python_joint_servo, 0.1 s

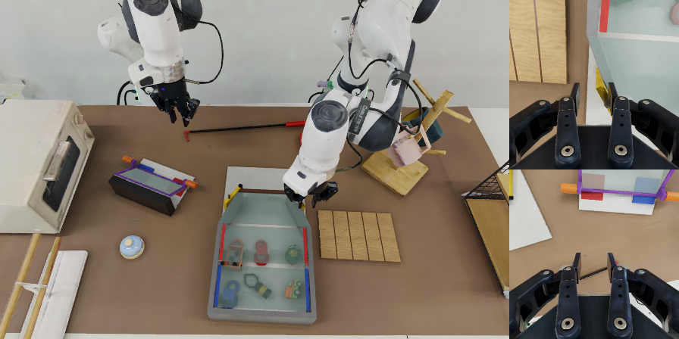R joints 25 -19 0 -131 -1 114 46, 411 -209 210, 0 -1 -100, -33 -94 1, 35. L joints -9 26 -23 -93 13 117 -32, 620 147 103, 0 1 -100, 1 -100 -1, 35. Camera 1060 -9 886, -58 1 -82, 1 100 1
right.servo_j([0.435, -0.323, -0.008, -2.291, -0.017, 1.998, 0.798])
right.gripper.move(0.035)
left.servo_j([-0.160, 0.455, -0.406, -1.617, 0.224, 2.044, -0.561])
left.gripper.move(0.035)

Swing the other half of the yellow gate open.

left.servo_j([-0.145, 0.396, -0.404, -1.700, 0.186, 2.084, -0.621])
